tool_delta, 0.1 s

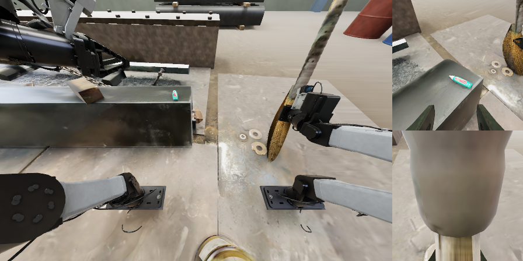R 435 358 391, 35 40 84, 94 -11 -34, 26. L -202 122 325, 65 42 64, 71 -2 -71, 49. Camera 602, 0 80 60, 100 0 0

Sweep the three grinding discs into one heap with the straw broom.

R528513492496506505474 L500500500500500500499
